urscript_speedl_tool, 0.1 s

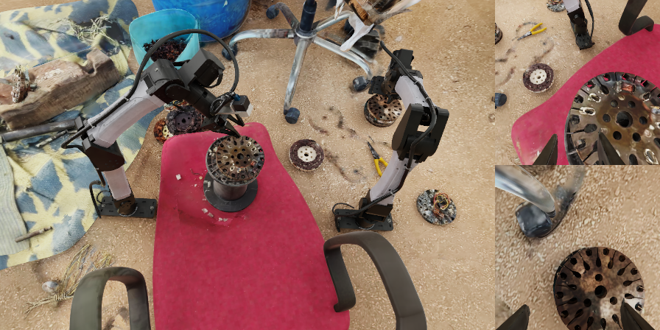R 534 904 753, 22 84 49, 95 -7 -30, 74. L -23 682 436, 69 68 -23, -33 1 -94, 33. Camera 1043, 0 90 43, 100 0 0

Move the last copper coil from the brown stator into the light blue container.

speedl(in_tool([0.000, 0.000, 0.000, 0.00, 0.00, 0.00]), a=5) # right
rq_move(47) # right
speedl(in_tool([0.086, 0.102, 0.132, -0.26, -0.04, 0.18]), a=5) # left
rq_move(164) # left
